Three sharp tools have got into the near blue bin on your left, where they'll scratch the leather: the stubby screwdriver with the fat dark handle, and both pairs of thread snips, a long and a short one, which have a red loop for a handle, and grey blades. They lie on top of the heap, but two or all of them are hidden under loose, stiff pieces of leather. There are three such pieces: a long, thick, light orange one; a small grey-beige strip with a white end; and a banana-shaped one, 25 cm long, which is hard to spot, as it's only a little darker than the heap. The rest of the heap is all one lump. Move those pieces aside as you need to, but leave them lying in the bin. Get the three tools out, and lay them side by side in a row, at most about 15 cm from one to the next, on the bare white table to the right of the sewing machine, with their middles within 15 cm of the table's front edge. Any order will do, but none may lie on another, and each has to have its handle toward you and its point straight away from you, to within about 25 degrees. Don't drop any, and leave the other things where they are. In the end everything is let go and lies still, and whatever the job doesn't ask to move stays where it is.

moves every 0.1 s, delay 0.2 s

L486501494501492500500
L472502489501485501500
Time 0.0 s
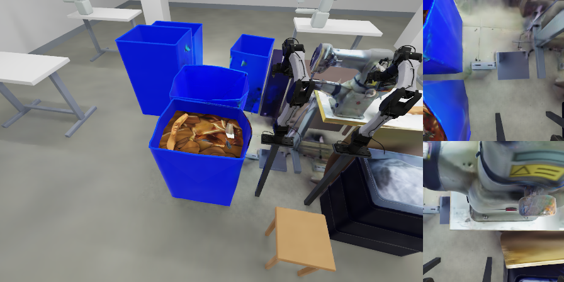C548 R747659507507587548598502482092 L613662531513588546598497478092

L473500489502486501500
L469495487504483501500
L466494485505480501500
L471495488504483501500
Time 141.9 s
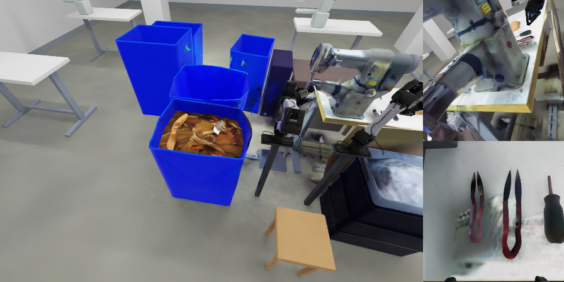C548 R814711504508578562598504481059 L660681507596514524516546413049

R500504500
R500503500
R500503500
R500503500
R500503500
R500503500
R500503500
R500503500
R500503500
R500503500
R500503500
R500503500
R500503500
R500503500
R500503500
R500503500
R500502500
R500502499
R500502500
R500502500
R500502500
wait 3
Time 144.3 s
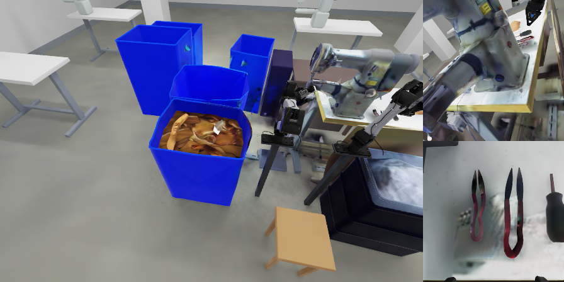C548 R813711504508579561598505481059 L660681507596514524516546413049

done
